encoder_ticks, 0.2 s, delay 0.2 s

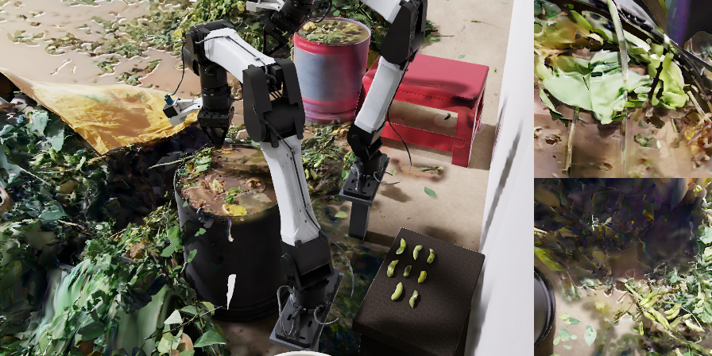R joints -12 76 96 -83 -5 -11, 273 -274 504, 47 0 -88, 0 -100 0, 94. L joints -37 115 116 -92 1 -52, 297 5 380, -2 1 -100, 26 -97 -1, 22. Camera -196 923 1048, 30 -74 -60, -93 -38 0
1911,2912,3145,1104,1986,1919,94,1629,3360,3373,997,2057,1454,22

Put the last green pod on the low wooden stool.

1911,2912,3145,1104,1986,1919,95,1613,3326,3306,1049,2055,1444,22
